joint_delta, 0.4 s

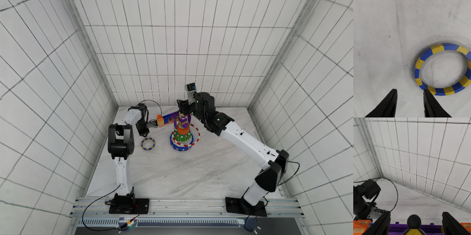R joints 49 97 100 -16 15 5, 415 23 397, 86 46 -24, 46 -89 -2, 64. L joints -3 125 101 -64 0 61, 427 284 59, 3 0 -100, -90 -43 -3, 31. Camera -129 61 893, 65 0 -76, 0 -100 0

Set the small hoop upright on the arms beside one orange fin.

R500501495495500500501 L498504497493501498499
